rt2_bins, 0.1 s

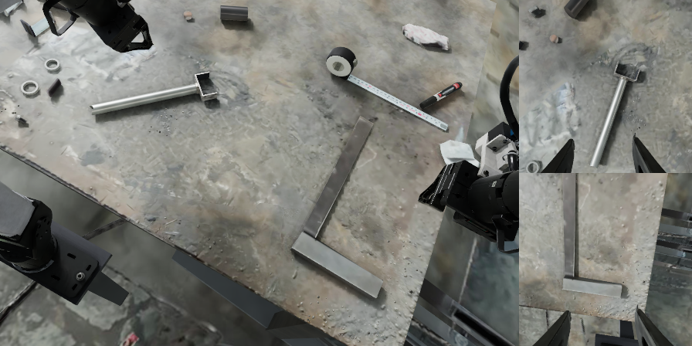R 322 -227 221, 19 13 -97, 4 -99 -12, 56. L 368 335 180, 47 -21 -86, -38 -92 2, 51. Camera 2 -3 716, 42 6 -91, 46 -88 15

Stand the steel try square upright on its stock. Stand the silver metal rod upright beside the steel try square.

0 125 143 115 126 136 128 99 129 125 113 126 123 117 115
